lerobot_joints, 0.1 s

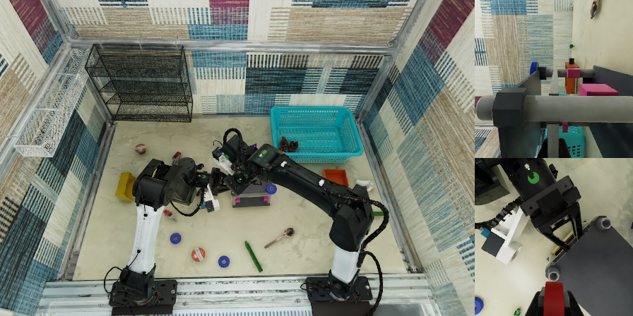R joints 49 105 98 -59 3 1, 294 21 178, 28 27 -92, 73 -69 2, 19. L joints -19 135 57 80 82 90, 342 16 81, -18 -98 0, 1 0 -100, 6. Camera -168 33 982, 57 -3 -82, -2 -100 1
{"right_j1.pos": 49.1, "right_j2.pos": 105.1, "right_j3.pos": 97.6, "right_j4.pos": -58.8, "right_j5.pos": 2.6, "right_j6.pos": 1.3, "right_grip.pos": 21, "left_j1.pos": -18.6, "left_j2.pos": 135.2, "left_j3.pos": 57.4, "left_j4.pos": 79.6, "left_j5.pos": 82.2, "left_j6.pos": 89.9, "left_grip.pos": 6}

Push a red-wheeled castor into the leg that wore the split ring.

{"right_j1.pos": 49.0, "right_j2.pos": 105.0, "right_j3.pos": 98.1, "right_j4.pos": -58.7, "right_j5.pos": 2.5, "right_j6.pos": 1.4, "right_grip.pos": 0, "left_j1.pos": -17.6, "left_j2.pos": 136.0, "left_j3.pos": 56.9, "left_j4.pos": 79.5, "left_j5.pos": 81.6, "left_j6.pos": 89.1, "left_grip.pos": 0}
